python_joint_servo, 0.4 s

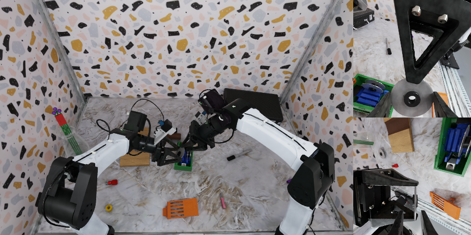R joints 39 105 99 -59 -32 51, 289 25 217, -3 63 -78, -13 -77 -62, 24. L joints -17 92 59 -26 66 34, 276 57 182, -6 -94 -33, -94 -6 34, 59. Camera -136 88 848, 66 -4 -75, -2 -100 3
right.servo_j([0.672, 1.831, 1.727, -1.036, -0.558, 0.886])
right.gripper.move(0.024)
left.servo_j([-0.305, 1.599, 1.028, -0.449, 1.153, 0.599])
left.gripper.move(0.059)

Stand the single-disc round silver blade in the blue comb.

right.servo_j([0.688, 1.841, 1.687, -0.991, -0.549, 0.904])
right.gripper.move(0.023)
left.gripper.move(0.019)
